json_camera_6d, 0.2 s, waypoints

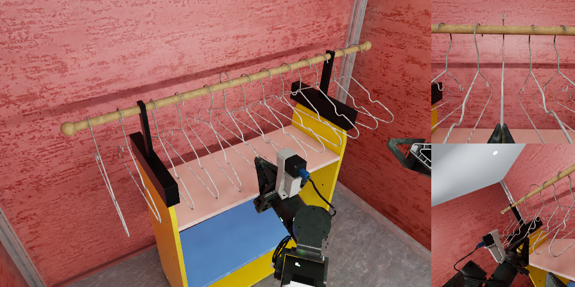R 361 6 610, -93 -36 -10, -5 -13 99, 69. L 91 40 667, -47 -76 46, 87 -32 37, 2. Camera 952, -3 -82 -57
{"right": {"position": [0.361, 0.006, 0.610], "rotation": [0.372, -0.922, -0.104, -0.051, -0.132, 0.990], "gripper": 0.069}, "left": {"position": [0.091, 0.040, 0.667], "rotation": [0.128, -0.570, -0.812, 0.873, -0.324, 0.365], "gripper": 0.002}}

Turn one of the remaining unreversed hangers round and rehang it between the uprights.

{"right": {"position": [0.361, 0.006, 0.610], "rotation": [0.377, -0.920, -0.105, -0.052, -0.134, 0.990], "gripper": 0.070}, "left": {"position": [0.091, 0.049, 0.676], "rotation": [0.131, -0.570, -0.811, 0.867, -0.331, 0.372], "gripper": 0.000}}
